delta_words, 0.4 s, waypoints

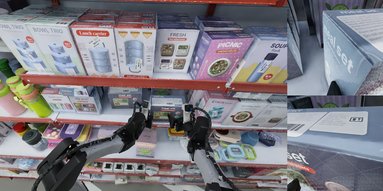R 191 598 438, -34 24 91, 94 12 32, 93. L 38 602 458, 41 25 88, 91 -6 -40, 0. Camera 1005, 1 72 70, 100 -2 0

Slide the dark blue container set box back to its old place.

R right 15 up 5 near 25 tipaway 1 ccw 1 L left 20 near 20 tipaway 2 ccw 2 open 1
